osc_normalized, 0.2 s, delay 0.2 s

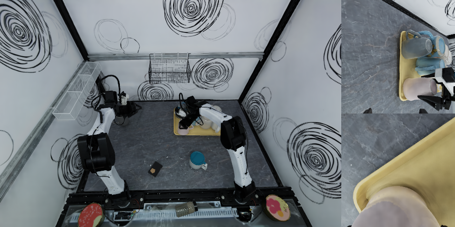R 443 -37 72, 11 41 -91, 80 -58 -16, 75. L 460 257 223, 55 -61 -57, -1 -68 73, 40. Camera -131 69 875, 65 -2 -76, -3 -100 0

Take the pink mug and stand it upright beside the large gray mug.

[0.016, 0.028, 0.153, 0.051, 0.010, -0.035, 0.29, 0.000, 0.000, 0.000, 0.000, 0.000, 0.000, 0.15]
